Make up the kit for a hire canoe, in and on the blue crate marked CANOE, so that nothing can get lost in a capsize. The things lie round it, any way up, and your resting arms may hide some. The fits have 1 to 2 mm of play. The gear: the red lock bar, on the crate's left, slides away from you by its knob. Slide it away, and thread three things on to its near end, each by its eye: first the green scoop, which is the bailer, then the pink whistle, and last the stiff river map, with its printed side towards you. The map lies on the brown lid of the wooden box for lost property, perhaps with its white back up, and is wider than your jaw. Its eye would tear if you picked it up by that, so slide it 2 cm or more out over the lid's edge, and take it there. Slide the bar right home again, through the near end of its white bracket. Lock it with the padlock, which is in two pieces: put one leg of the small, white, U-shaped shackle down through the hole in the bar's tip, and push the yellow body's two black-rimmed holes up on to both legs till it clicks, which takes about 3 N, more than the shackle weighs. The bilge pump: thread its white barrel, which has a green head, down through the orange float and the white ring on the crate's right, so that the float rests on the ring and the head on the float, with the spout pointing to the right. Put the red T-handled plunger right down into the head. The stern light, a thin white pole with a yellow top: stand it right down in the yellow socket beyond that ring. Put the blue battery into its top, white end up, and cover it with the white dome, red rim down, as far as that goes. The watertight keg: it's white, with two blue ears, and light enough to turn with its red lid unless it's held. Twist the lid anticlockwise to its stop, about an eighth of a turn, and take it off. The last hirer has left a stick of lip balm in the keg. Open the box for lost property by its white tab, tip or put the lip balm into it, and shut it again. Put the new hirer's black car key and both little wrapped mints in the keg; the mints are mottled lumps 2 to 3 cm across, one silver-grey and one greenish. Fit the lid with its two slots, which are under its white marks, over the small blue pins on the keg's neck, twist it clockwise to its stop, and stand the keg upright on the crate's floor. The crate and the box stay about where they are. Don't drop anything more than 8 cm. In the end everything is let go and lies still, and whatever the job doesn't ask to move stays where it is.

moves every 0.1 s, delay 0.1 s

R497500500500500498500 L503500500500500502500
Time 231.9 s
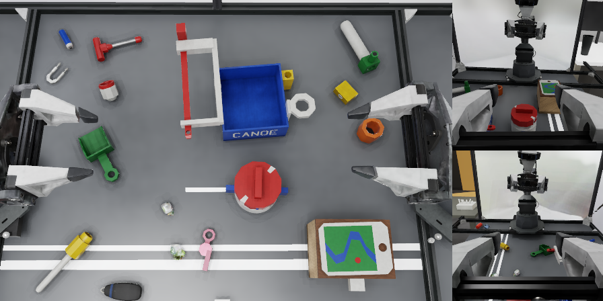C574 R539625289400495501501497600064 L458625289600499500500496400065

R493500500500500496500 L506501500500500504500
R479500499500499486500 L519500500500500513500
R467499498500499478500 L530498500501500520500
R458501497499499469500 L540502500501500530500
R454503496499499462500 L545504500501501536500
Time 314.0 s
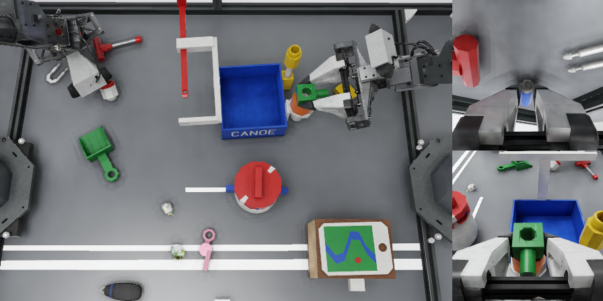C574 R533675327407536494493499600032 L413706372474586544414501449013

L497501499499499500487
L497500499500500500487
L500500500
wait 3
L499498500
L500496500
R500500500500500500514 L501488500
R500500500500500500514 L501480500
R502499500500500500512 L507468500502498496490
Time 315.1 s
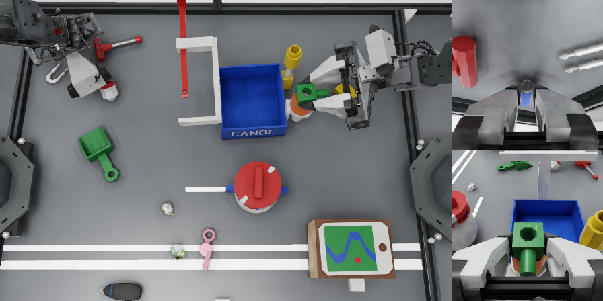C574 R533676327407536493493499600038 L412705372474586543414499449013

R504498500 L512461499502495492490
R513495502 L528458493502490485490
R520491503 L539457487501486479490
R525489504 L550457481499484474490
R526489502 L554457478498483471490
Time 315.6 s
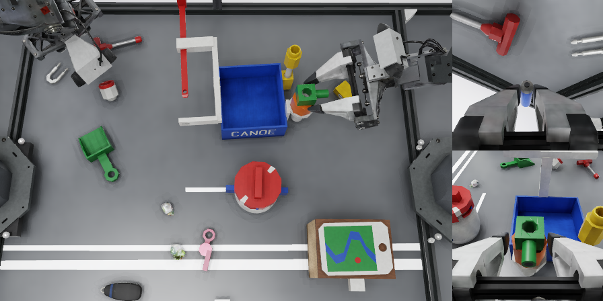C574 R537674327407537493491498600045 L421690368483590540423514437013

R519492502 L555457474496484470490
R512494501 L554456471495486471490
R505497499 L552454469493488472490
R503498500 L551452468492489472490
R502498501 L549451467490491473490
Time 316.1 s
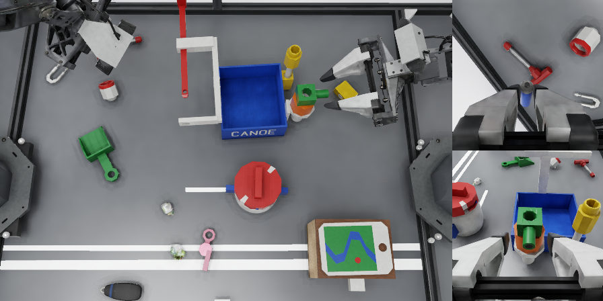C574 R543672327407537493491497600045 L443674356513594531449533420013

R502498501 L548451466490492474490
R501498501 L551455472489494475490
R501499502 L555458477489495476490
R501499501 L561465488489495477490
R501499501 L568472496488496478490
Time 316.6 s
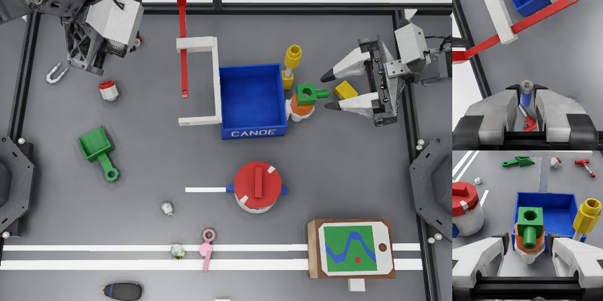C574 R543672327407537492491497600045 L464657344542589519470533410013

R501499501 L572478501488496479490
R501499501 L573480503488496480490
R502499502 L574480503488496480490
R501499501 L574479504487495479490
R501499501 L575479504486494479490
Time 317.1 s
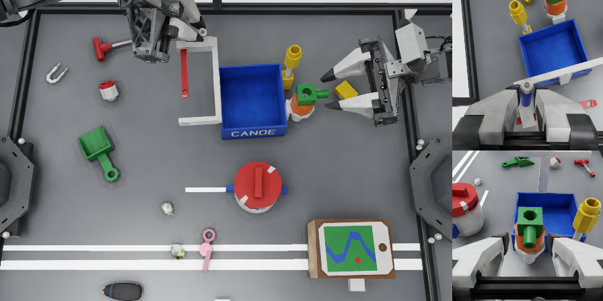C574 R543672327407537493491498600045 L494651345565576506484522404013

L574480504486494479490
L571483505485493480490
L568484505485493480490
L553491504488494483490
L540496503491495486490
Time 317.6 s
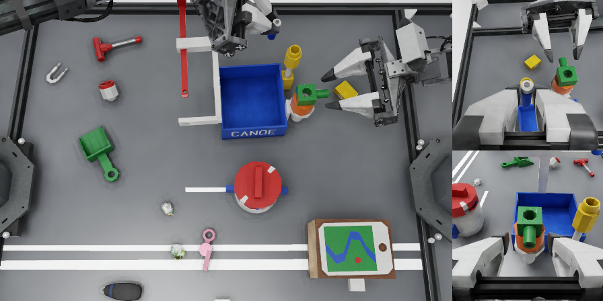C574 R543672327407537493492498600045 L524649347582557499497502400013

L524500502496497491490
L513502502499498494490
L506498500500499496490
L503494500500499497490
L501494499
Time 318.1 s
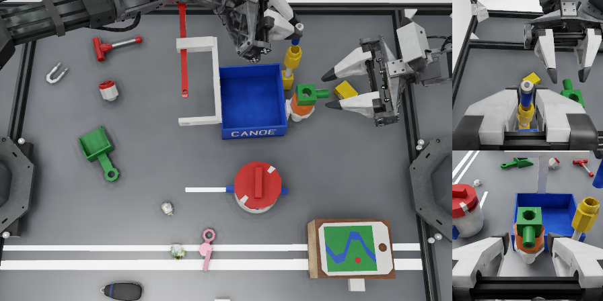C574 R543672327407536493492499600045 L531653348587549499501496400013

L501493499
L501493499
L501492499
L501492499
L501492499
L501492499
L501492499
L501492499
L500493499
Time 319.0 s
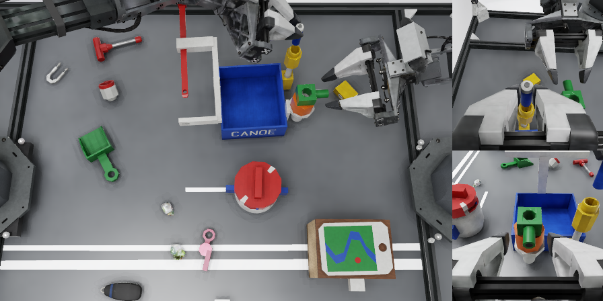C574 R543672327407536493492499600045 L532654348587549499501496400013

L500493499
L500493499
L500493500
L500493500
L500493500
L500493500
L500493500
L500493500
L499495500
L499495500
L500494500
L500494500
L499495500
L499495500
L500494500
L500495500
L500497500
L500500500
L500503499
L500504499
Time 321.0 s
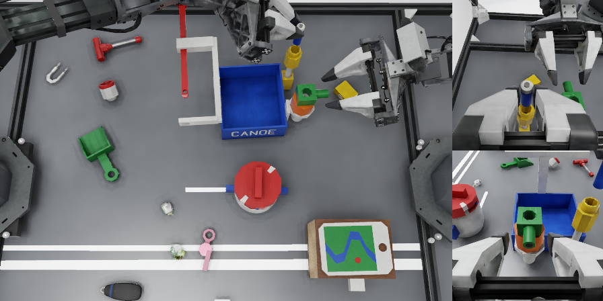C574 R543672327407536493492499600045 L532653348588548499501496400013

L500505499501500500490
L500508499
L500508499
L500511498
L500513499
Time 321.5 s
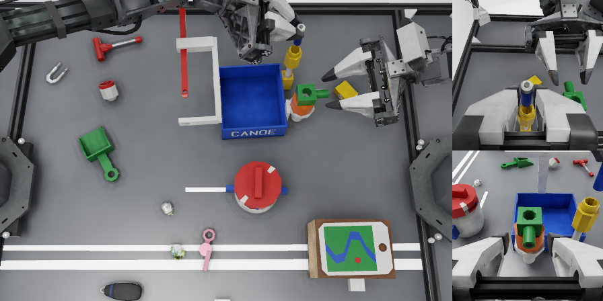C574 R543672327407536493492499600045 L532654348588547500501498400013

L500513499
L499513499
L499513499
L500512500
L500511500
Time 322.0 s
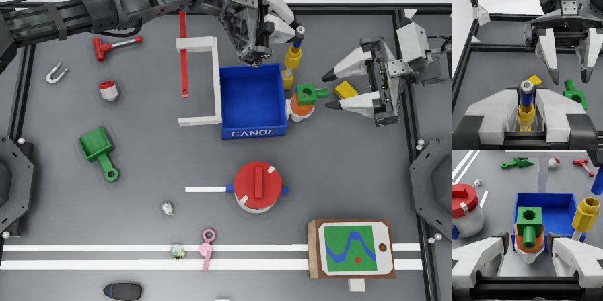C574 R543672327407536493492499600045 L532655347588547500501498400013

L500509500
L500508500
L500508500
L500508500
L500508500
L499506499
L499504499
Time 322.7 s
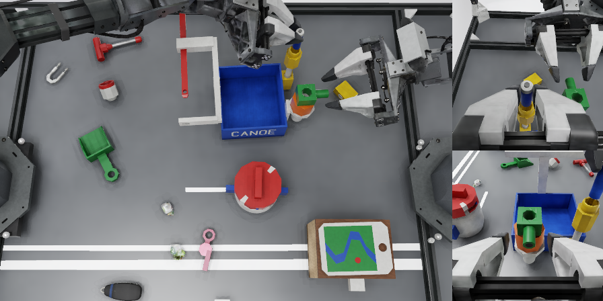C574 R543672327407536493492499600045 L532657347588548500501498400013

L500503499
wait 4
L500501500501500501490
hold
L500501500
L500502501
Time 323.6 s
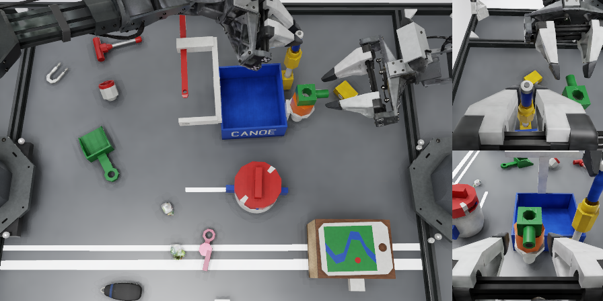C574 R543672327407536493492499600045 L532658347587549500501499400013

L500503500
L500504500
L499505500
L499505500
L499506500
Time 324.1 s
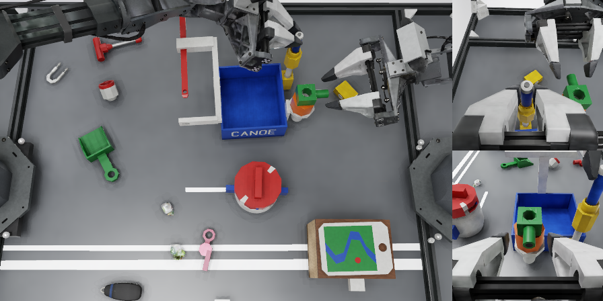C574 R543672327407536493492499600045 L532659347587548500501498400013

L500506500
L499508500
L499509500
L499508500
L499509500
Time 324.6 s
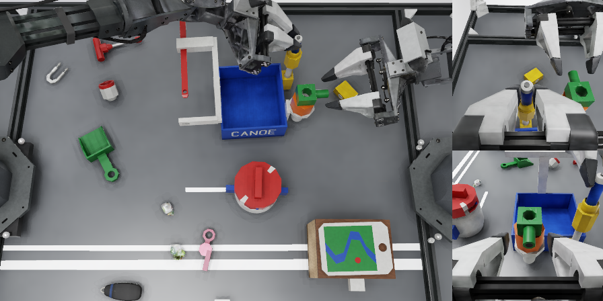C574 R543672327407536493492499600045 L532662347587548500501499400013

L500509500
L500508500
L499507500
L499506499
L499505499
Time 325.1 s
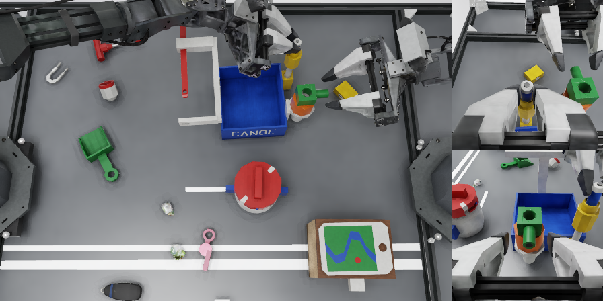C574 R543672327407536493492499600045 L532665347587548500501499400013

L499502500
L499502500
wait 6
L500500500501500500516
L500500500501500500516
L500499500500500500512
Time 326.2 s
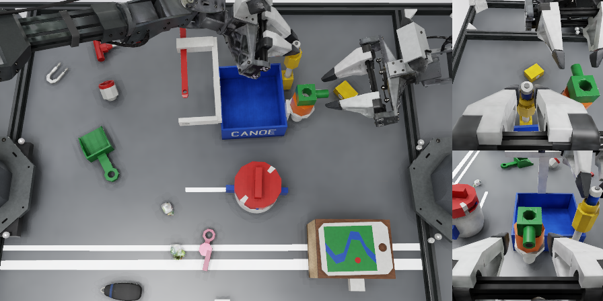C574 R543672327407536493492499600045 L532666347587549500501499400021

hold
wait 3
L498498500
L497497500
L489493500
L483486500
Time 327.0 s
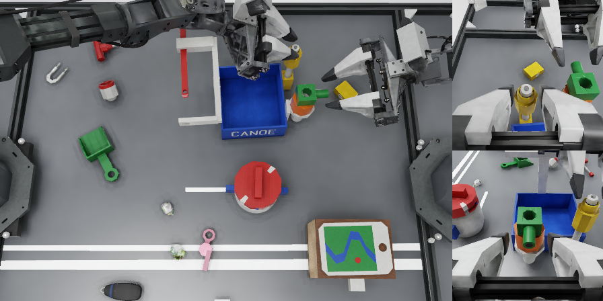C574 R543672327407536493492499600045 L531667347587550500500498400028

L472477500503502499500
L464471500506504500500
L451473495510508504528
L443476489513513507528
L435483485516517510516
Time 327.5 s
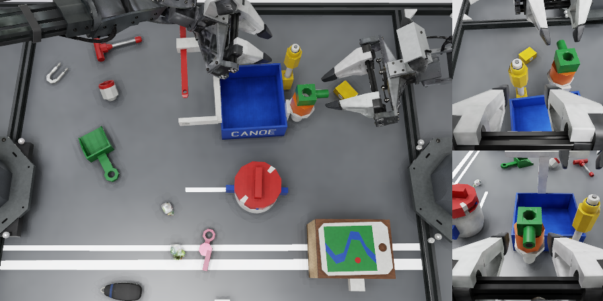C574 R543672327407536493492499600045 L517662344584554496493504400046

L430489483517519513500
L428496484517518515500
L427501484516517516500
L428509486515516517500
L430514488514515518500
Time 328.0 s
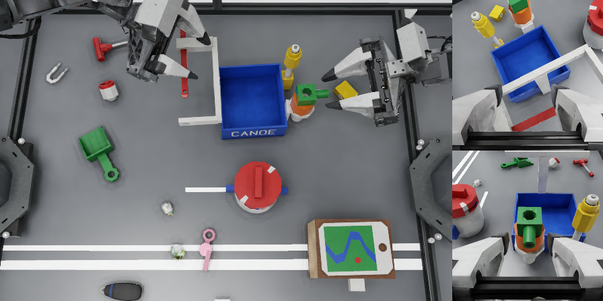C574 R543672327407536493492499600045 L487659335568573489462522410055

L435527491515517522500
L439536494517518526500
L442543498519521529500
L445544501520524531500
L447539506521526531500
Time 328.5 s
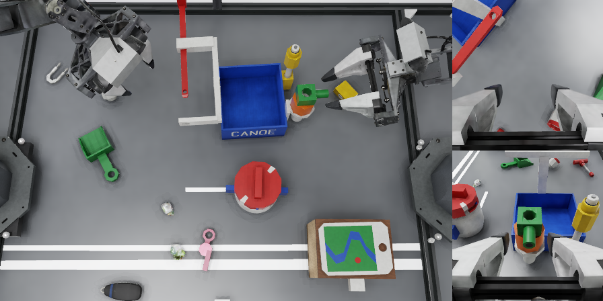C574 R543672327407536493492499600045 L460672332534594496431522431055

L448534511522527531500
L456531515519523527500
L464528515515520523500
L477527512509512515500
L486525508505507509500
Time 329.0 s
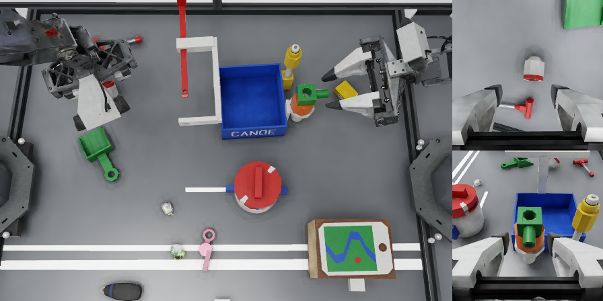C574 R543672327407536493492499600045 L442685337498598519407505464055

L493519504502503505500
L495514502500502503500
L496510500
L497508499
L497507499
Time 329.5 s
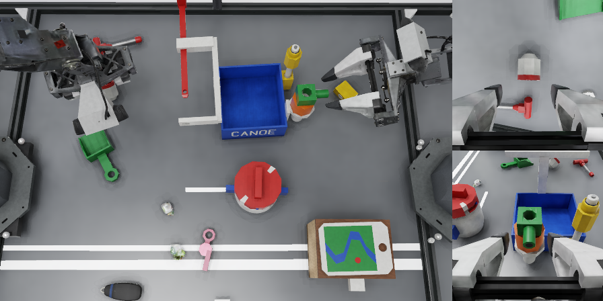C574 R543672327407536493492499600045 L440689338495597522405503468055

L497507499
L497507499
L497507499
L496506499
L496506499
L497506499
L497506499
L497506499
L497506499
L497506499
L497505499
L497505499
L497504499
L498504499
L497504499
L498504500
L498504500
L498504499
L498504499
L498504499
L498504500
L498504500
L499502500
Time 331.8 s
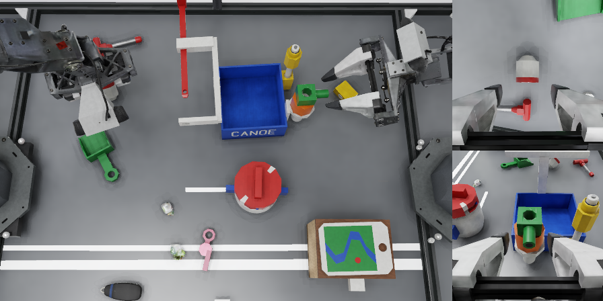C574 R543672327407536493492499600045 L439690338494597522405502468055

L499502500
L498502499
L499504500
L499506500
L498508501
L498510501
L498511502
L497508501
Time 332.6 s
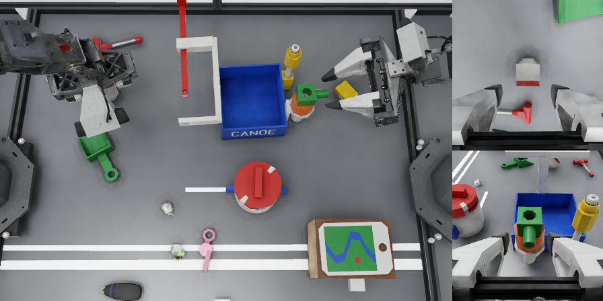C574 R543672327407536493492499600045 L440693338494597522405501469055

L497508502
L497509502
L497510502500499501500
L497508502
L497508502
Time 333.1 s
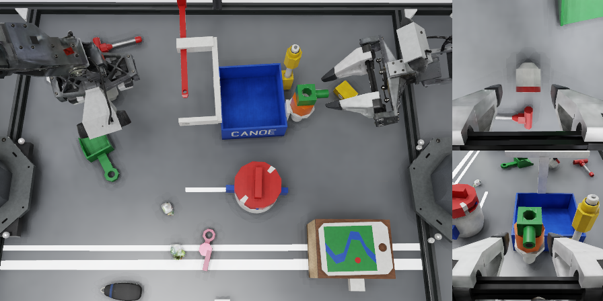C574 R543672327407536493492499600045 L440696339494597522405501470055

L497509502
L496510502
L496511502
L496511503
L496510503
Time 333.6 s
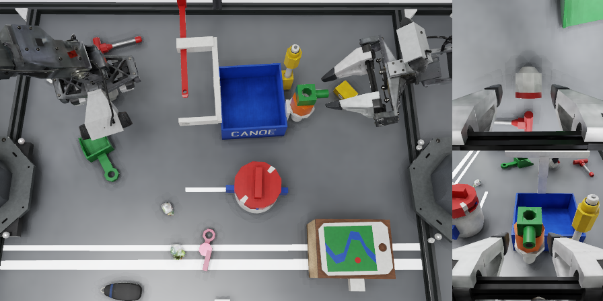C574 R543672327407536493492499600045 L439699339494597522405501470055

L496510503
L496510503
L496511502
L497509502
L497508502
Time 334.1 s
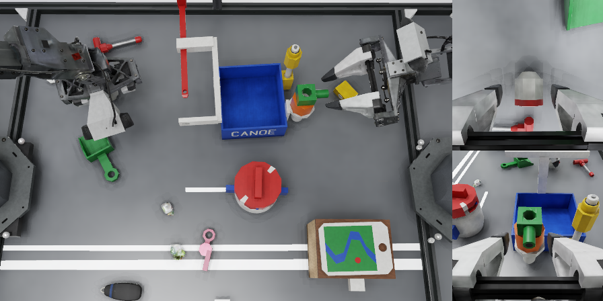C574 R543672327407536493492499600045 L439702340494597522405501470055

L497506501
L496504501
L496503500500499501460
L496502500500499501460
L497502500500499501460
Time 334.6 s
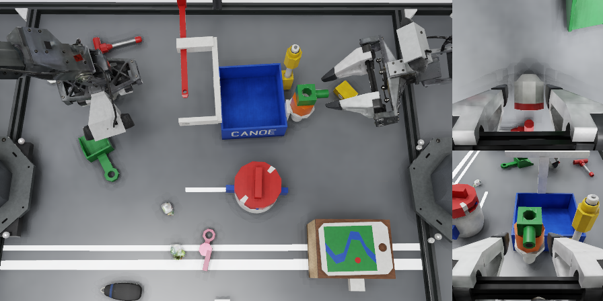C574 R543672327407536493492499600045 L439703340494597522405501470037

L497502500500499501469
L497502500500499501469
L498502500500500501469
L498502499
L498502499
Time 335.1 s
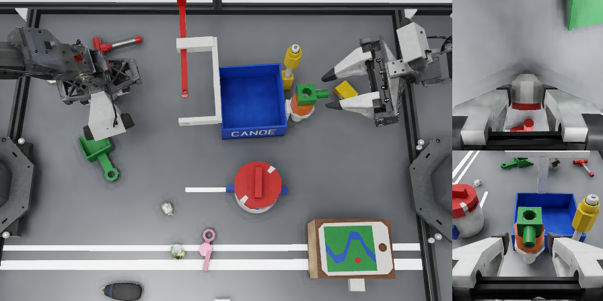C574 R543672327407536493492499600045 L439703341494597523405501470032

L498502499
L498502500
L498502499
L498502499
L498502499
L498502499
L498502499
L498502499
L498502499
L498502499
L498502499
L500500500
L500500500
L500499500
hold
L500498500
L501496500
L501488500
L502480501
L502474502497500499490
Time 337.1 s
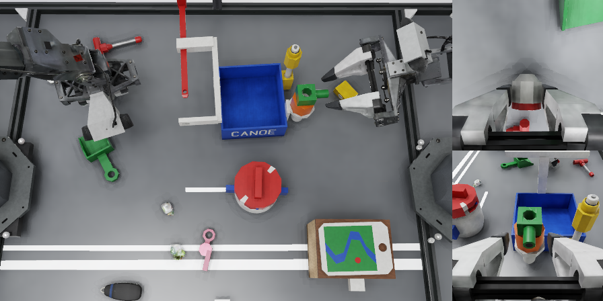C574 R543672327407536493492499600045 L437703340491597521405498469032

L504470503495499498490
L501477504486495498490
L499485504477493497490
L502492505470493493490
L507496504465493489490
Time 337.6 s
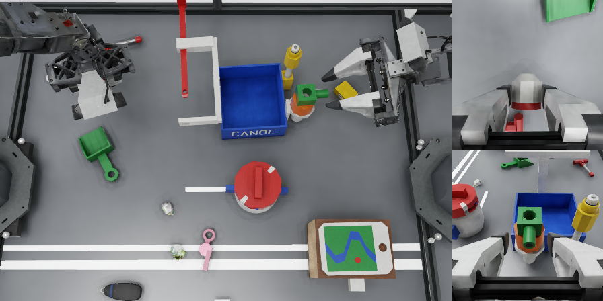C574 R543672327407536493492499600045 L436696340491600500406491468032

L513495506467494484490
L517493508470494480490
L517497510479495482490
L515502509485496485490
L511507507492498490490
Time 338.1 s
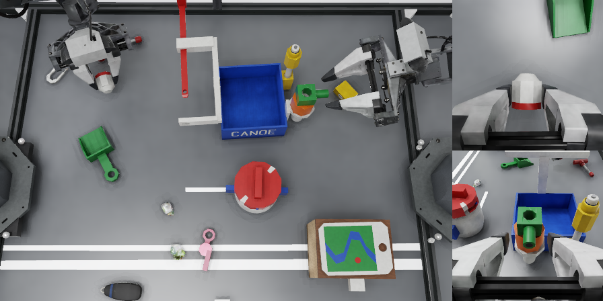C574 R543672327407536493492499600045 L439696342512589456407495464032

L508509505497499494490
L505506505500499496490
L505502505
L503498504
L503497504
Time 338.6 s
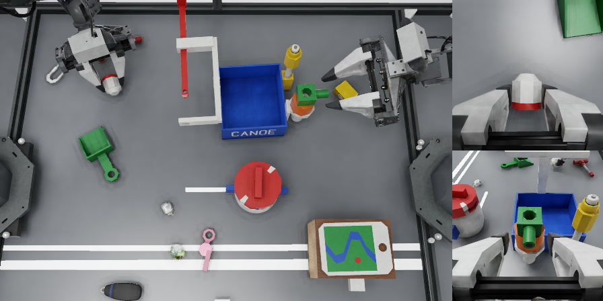C574 R543672327407536493492499600045 L441701342517586452407498463032

L502496503
L503496503
L503496503
L502496503
L502496503
L502496503
L503496503
L502496503
L502496502
L502496502
L502496502
L502496502
L502496502
L502496503
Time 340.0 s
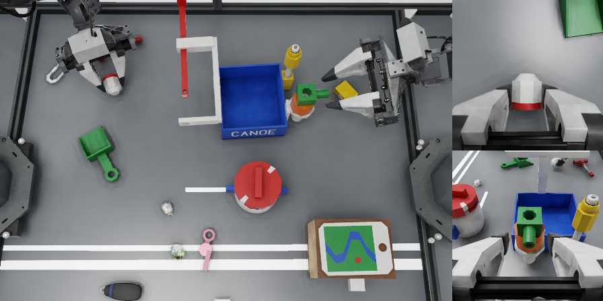C574 R543672327407536493492499600045 L441701342518586452407499463032

L502497503
L501497502
L501497501
L502497502
L501498502
L501497502
L501497502
L501497502
L501497502
L501499502
L501500502
L501503502
L501506502
L501508501
L500510500
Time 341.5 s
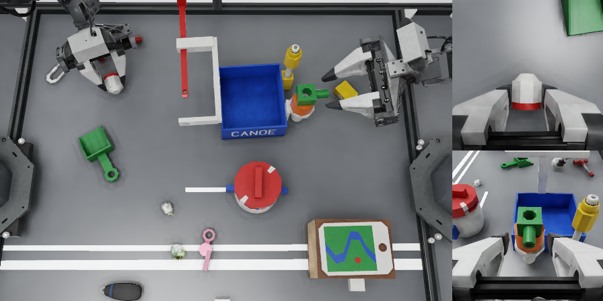C574 R543672327407536493492499600045 L441701343519586453407501463032

L500509499
L499508499
L499505498
L499504498
L499504498
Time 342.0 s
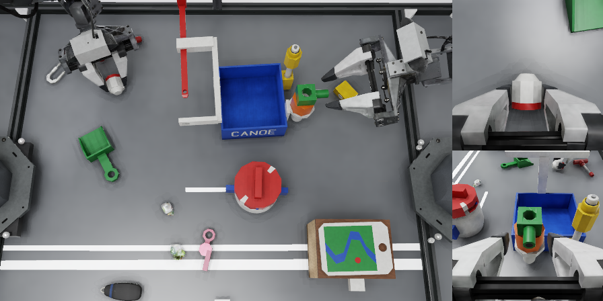C574 R543672327407536493492499600045 L442703344520586453407501463032

L499504498
L499504498
L499503498
L499503498
L499503498
L499503498
L499503498
L499503498
L500500500
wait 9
L500500500501500500519
L500500500501500500519
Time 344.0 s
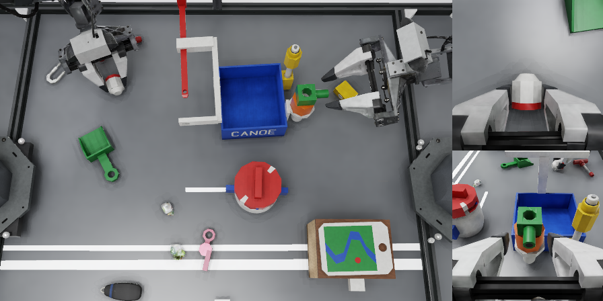C574 R543672327407536493492499600045 L441703343519586453407500463032

L500500501501500500516
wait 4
L501498500
L500496501
L498489504
L497482508
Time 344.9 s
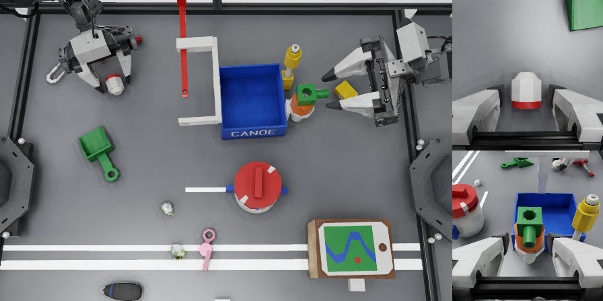C574 R543672327407536493492499600045 L441703344519586453407500463049

L496474510503500502500
L494469511506500505500
L494468502514502512507
L495469492520504518507
L499469485529506520500
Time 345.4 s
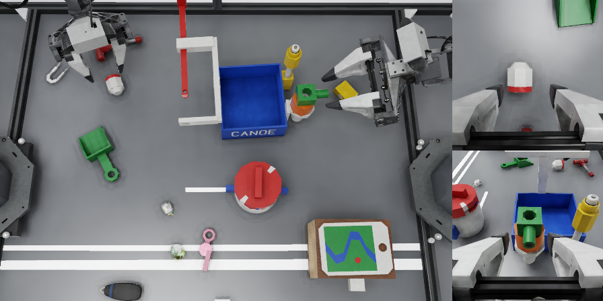C574 R543672327407536493492499600045 L438694346508591460408492462054

L499470482535506521500
L502477488539505514500
L507485493540506507500
L509501497533506501500
L510512500527507497500
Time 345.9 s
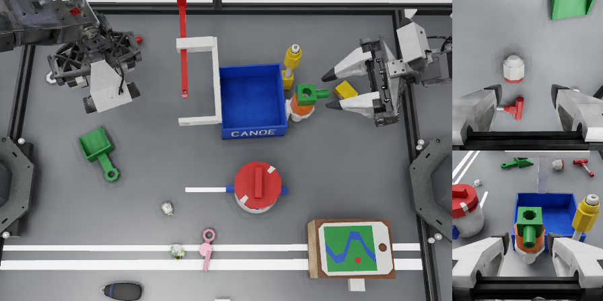C574 R543672327407536493492499600045 L441686339484598512409490461056

L506517504517506497500
L503517506509505498500
L500512506504502499500
L498510504
L497506502
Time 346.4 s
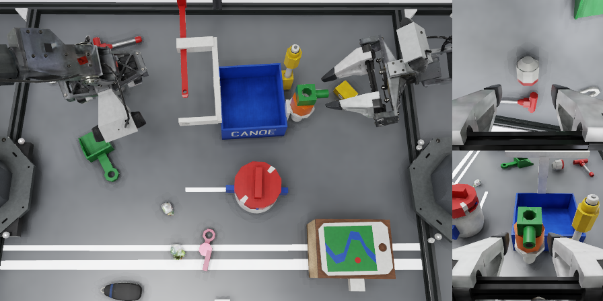C574 R543672327407536493492499600045 L443691340489594532406501465056

L498504502
L497503502
L498503502
L498503502
L498503502
L498502502
L498502502
L498502501
L498502501
L498502501
L497502501
L497502501
L498502501
L498501501
L498501501
L498501501
L498501501
L498501501
hold
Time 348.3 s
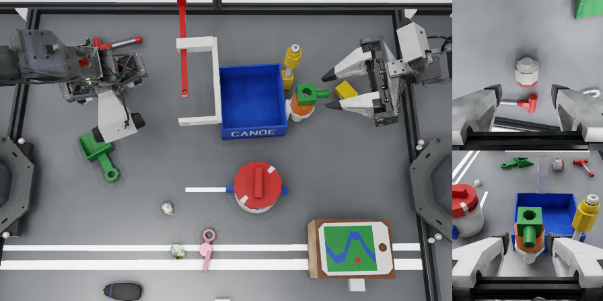C574 R543672327407536493492499600045 L443692340489594532406500465056

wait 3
L501502500
L500503501
L500505501
L499507502
L499507502
L499507502
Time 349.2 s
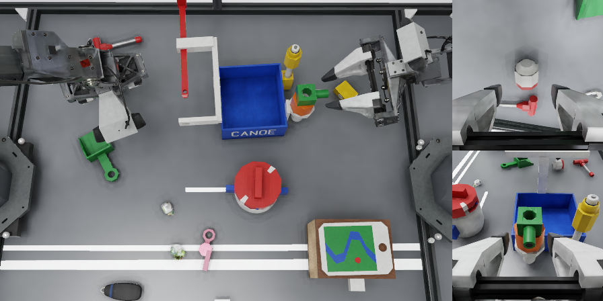C574 R543672327407536493492499600045 L442694341488594532406500465056

L499508502
L499508502501499500500
L499507502
L500507502
L499507502
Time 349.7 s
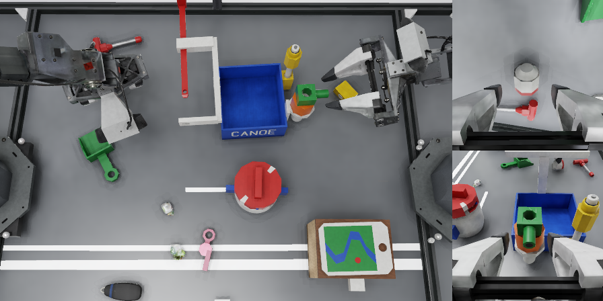C574 R543672327407536493492499600045 L442697342488594533406501465056

L499507502
L499507502
L500507502
L499507503
L498507503
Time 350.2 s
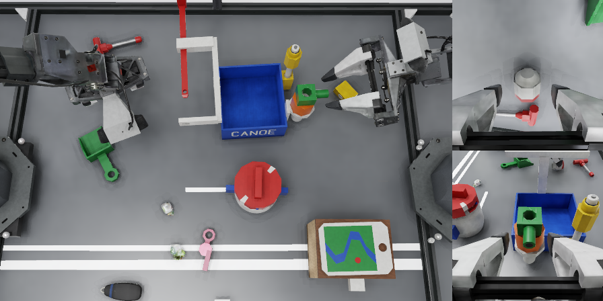C574 R543672327407536493492499600045 L442700343488594533406501465056

L499507502
L499507502
L499507502
L499506503
L499505502
